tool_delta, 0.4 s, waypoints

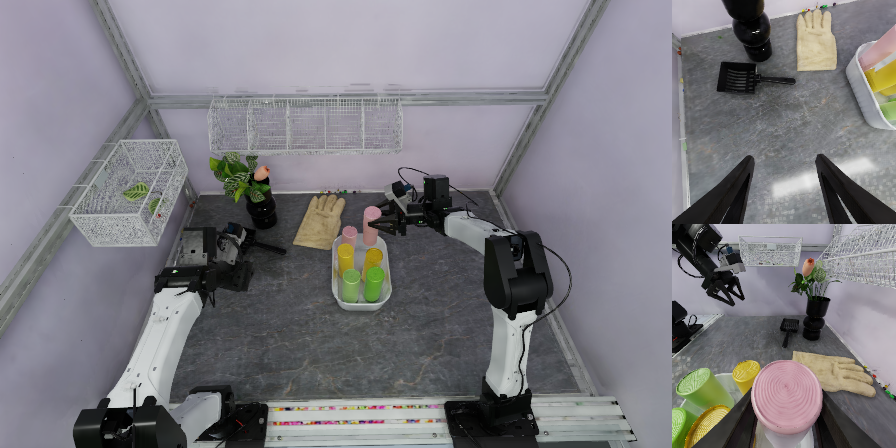R 102 673 585, -98 17 6, 6 0 100, 43. L -241 688 424, 13 79 60, 97 2 -23, 63. Camera 872, 0 77 64, 100 0 0

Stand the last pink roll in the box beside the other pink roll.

R457497510503504495457 L500500500500500500502
